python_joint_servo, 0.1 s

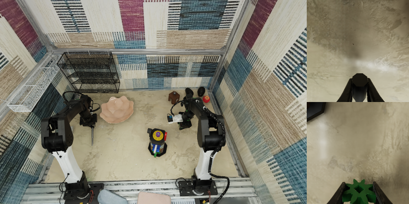R joints 2 110 82 -62 -15 -92, 353 -254 56, -2 25 -97, 100 5 -1, 42. L joints 4 114 86 -60 -1 -7, 380 341 46, 2 3 -100, 21 -98 -2, 20. Camera -132 -73 893, 64 -1 -77, -3 -100 -1
right.servo_j([0.028, 1.912, 1.424, -1.077, -0.259, -1.604])
right.gripper.move(0.042)
left.servo_j([0.074, 1.993, 1.509, -1.051, -0.025, -0.129])
left.gripper.move(0.020)

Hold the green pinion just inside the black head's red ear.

right.servo_j([0.063, 1.820, 1.411, -1.124, -0.274, -1.532])
right.gripper.move(0.031)
left.servo_j([0.074, 1.822, 1.332, -0.913, 0.126, -0.236])
left.gripper.move(0.007)
